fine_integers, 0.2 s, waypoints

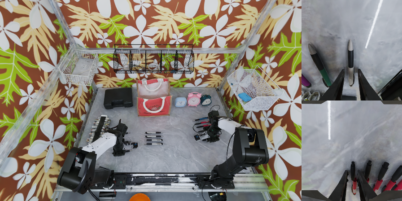R 254 -328 16, -2 0 -100, 98 21 -2, 23. L 170 257 17, -2 1 -100, -99 -14 1, 27. Camera -105 63 901, 62 0 -78, 0 -100 0
25362,-32806,1561,-19594,-24376,216,2325,17017,25673,1663,23693,-20607,-298,2664

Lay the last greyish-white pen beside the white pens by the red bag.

25704,-32874,2666,-19587,-24531,83,2534,17051,25686,802,23740,-20608,-180,2516
